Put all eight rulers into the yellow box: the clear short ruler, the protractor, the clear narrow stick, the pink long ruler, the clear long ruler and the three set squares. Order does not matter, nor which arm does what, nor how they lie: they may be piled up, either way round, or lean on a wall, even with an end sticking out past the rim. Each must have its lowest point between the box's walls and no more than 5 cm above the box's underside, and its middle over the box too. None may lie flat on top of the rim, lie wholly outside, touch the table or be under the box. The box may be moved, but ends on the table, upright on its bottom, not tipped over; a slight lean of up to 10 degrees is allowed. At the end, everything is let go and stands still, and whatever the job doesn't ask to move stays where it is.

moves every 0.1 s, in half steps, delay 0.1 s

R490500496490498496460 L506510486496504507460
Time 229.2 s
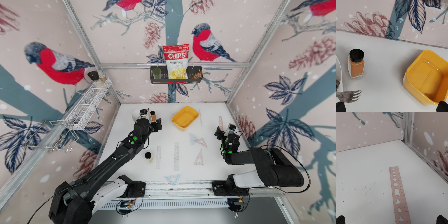C549 R611671358529526592595507468089 L479638357522536591594468490089

R482502493480494491460 L513518473493508515460
R456500484454484478469 L528544434480524536468
R437500478434474466489 L540566400472536555489
R419508467410458456494 L548586368465552570494
R416538448391450450500 L547600352460562577500
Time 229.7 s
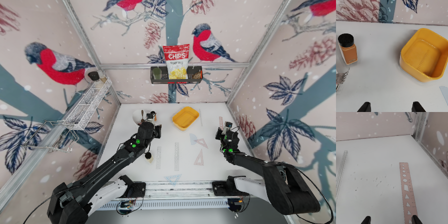C549 R602666358521537590598495479040 L487645347529547583596481478039

R416568428378436448500 L542610345459572578500
R412576415374424450500 L540608345462578576500
R410590409381412460500 L542604345463586566500
R406598405387402470500 L548604345464594557500
R410606404401400484500 L549600347467598543500
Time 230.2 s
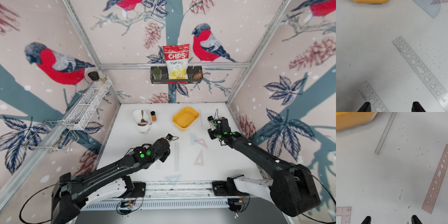C549 R583671355505581558590471533040 L501666316537579550574508433039

R411598411414400494500 L552598347468600533500
R426570429438418505500 L542596368471588522500
R442542448456436509500 L535590389476574512500
R462514467476460509500 L524564433484548504500
R475498480486474508500 L519540462492530497500
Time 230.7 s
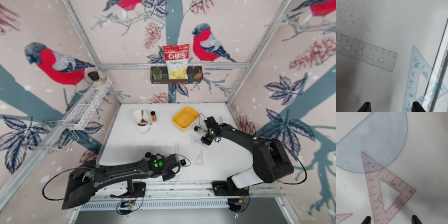C549 R569689344490598515561494579040 L510685290537592512526502404039

R483494486491484505500 L514518483496518496500
R488494487493490504500 L507508490499510496500
R490496490494494503500 L503506492499508499500
R490496490493494501500 L497506491
R493496493494496503500 L496506493
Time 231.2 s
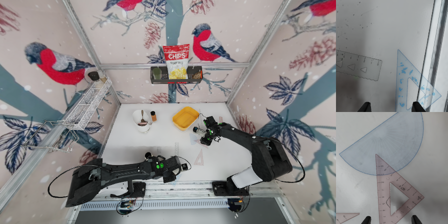C549 R567688343486598512555497583040 L513688288540591508518500402039

R496498493 L495506491
R500502494 L494506494
R501502496 L494506494
L496504496
L497504497
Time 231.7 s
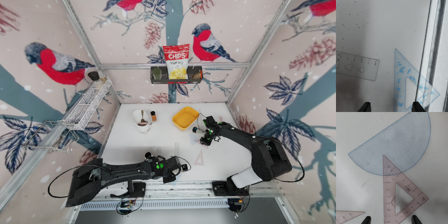C549 R566688342485598510553500584040 L513689287540591506516500401039

hold
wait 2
R499518499499500499500 L501516496499500504500
R497532497497500497500 L504532490498502507500
R497544494 L504542490498502507500
R497550491496500496500 L506542494
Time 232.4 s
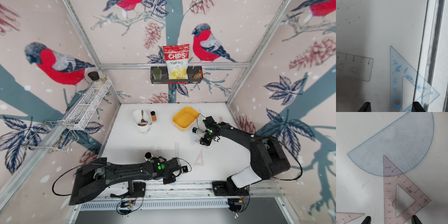C549 R566690342486599508553501585040 L512692285536593504514499401039

R499544493 L508530503501498499500
R500538497497500497500 L511524506
R501530499 L514516509503498497500
R501528499 L513514507
R503526497 L510512507
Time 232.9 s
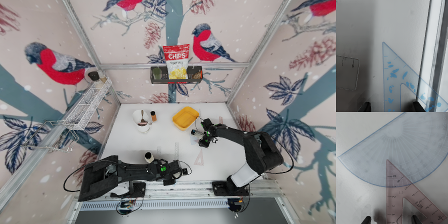C549 R566697341486599505553503585040 L513699284534594503513498401039

R504524496 L506516506
R506524492 L494520503
R507526485 L483524500
R507522485 L477520497498496507500
R507518485 L473516495497496508500
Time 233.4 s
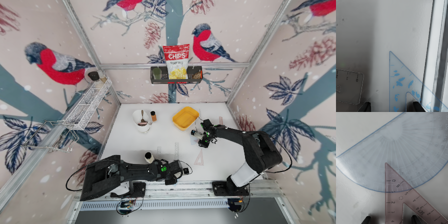C549 R566698341486599507553502585040 L516699285540592505513500401039

R507518485497502497469 L473516495497496511470
R507518485497502497469 L473516495497498511471
R509518483496502496484 L470516501500496511484
R510518482496500496493 L472516502500496511492
R510518482496500496493 L472516502500494511492
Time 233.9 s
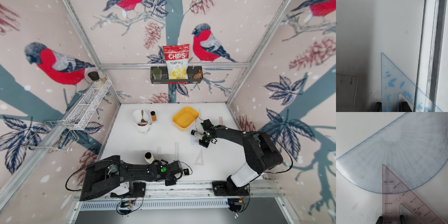C549 R565698342485599508553501585017 L516699284540592503511498401018

R509516483496500496493 L472516502500494511492
R509502486494502494490 L474502502500496511490
R506488489494502494490 L479490504500496511490
R506470492496502496490 L479472504500496511490
R506450492496500496490 L482452504500496511490
